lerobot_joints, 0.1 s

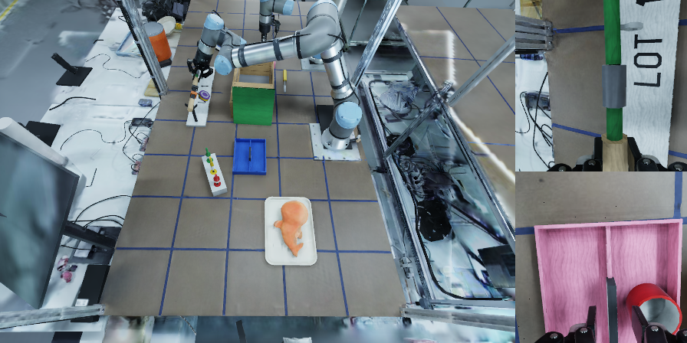R joints 74 -95 133 -130 -89 -194, 399 -345 94, 0 0 -100, 4 100 0, 32. L joints -101 -122 -78 -45 99 80, 764 128 208, 44 6 -90, -90 0 -44, 24. Camera 455 1131 1014, -2 -48 -87, -100 -1 3
{"right_j1.pos": 74.2, "right_j2.pos": -95.2, "right_j3.pos": 133.2, "right_j4.pos": -130.1, "right_j5.pos": -89.3, "right_j6.pos": -193.6, "right_grip.pos": 38, "left_j1.pos": -101.2, "left_j2.pos": -122.2, "left_j3.pos": -78.1, "left_j4.pos": -44.9, "left_j5.pos": 98.5, "left_j6.pos": 80.4, "left_grip.pos": 29}

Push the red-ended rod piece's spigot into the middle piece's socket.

{"right_j1.pos": 74.2, "right_j2.pos": -95.2, "right_j3.pos": 133.2, "right_j4.pos": -130.1, "right_j5.pos": -89.3, "right_j6.pos": -193.6, "right_grip.pos": 38, "left_j1.pos": -104.4, "left_j2.pos": -125.3, "left_j3.pos": -80.8, "left_j4.pos": -30.9, "left_j5.pos": 100.3, "left_j6.pos": 79.0, "left_grip.pos": 0}
